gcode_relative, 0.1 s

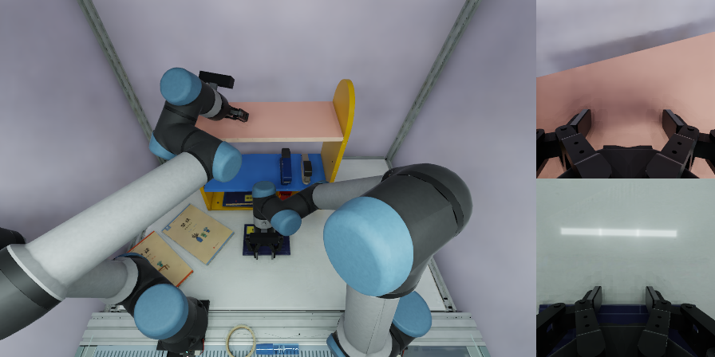R 223 52 24, -37 1 -93, 0 100 1, 50. L 519 153 432, 65 -23 -73, -34 -94 0, 78. Camera -133 32 898, 64 1 -77, 0 -100 -1

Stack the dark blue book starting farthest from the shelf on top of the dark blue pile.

T1 G91 G1 X4.3 Y1.5 Z-0.2 A0.0 B0.0 C-0.4 S50.4
T2 G91 G1 X0.0 Y0.0 Z0.0 A0.0 B0.0 C0.0 S78.3
